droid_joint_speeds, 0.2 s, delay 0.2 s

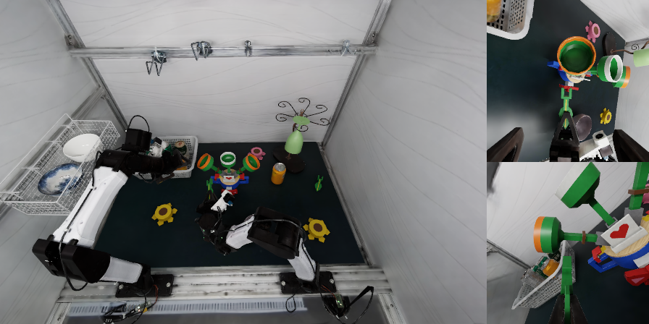R joints 68 117 55 60 62 52, 306 70 164, 99 12 -2, 6 -63 -77, 3. L joints -11 83 92 -62 24 -35, 337 175 295, 46 -50 -74, 13 -79 61, 87. Camera -135 -60 882, 65 -1 -76, -2 -100 0

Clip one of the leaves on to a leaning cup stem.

[-0.12, 0.14, 0.22, -0.03, -0.04, -0.03, 1.00, 0.05, 0.90, 0.79, -0.22, 0.31, 0.73, 0.00]
